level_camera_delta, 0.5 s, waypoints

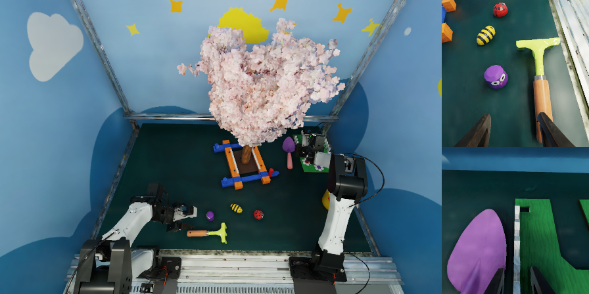R 441 842 698, -1 63 78, 100 0 1, 28. L -109 803 283, 79 61 5, 2 6 -100, 48. Camera 870, 1 77 64, 100 -1 0

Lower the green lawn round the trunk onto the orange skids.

R500500500500501500499 L491504470493503492501
